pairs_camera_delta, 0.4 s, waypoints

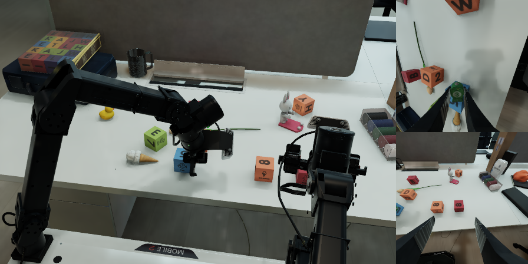R 266 57 851, 21 -16 97, 97 16 -18, 75. L 8 63 1041, 22 44 87, -9 90 -43, 22. Camera 762, 0 -79 -61

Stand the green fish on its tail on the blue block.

R: position x=+0 y=+0 z=+0 rotation rx=-0.3 ry=+0.0 rz=+0.0 grip=+1 | L: position x=-18 y=-28 z=+0 rotation rx=+21.9 ry=+2.6 rz=-39.5 grip=-17
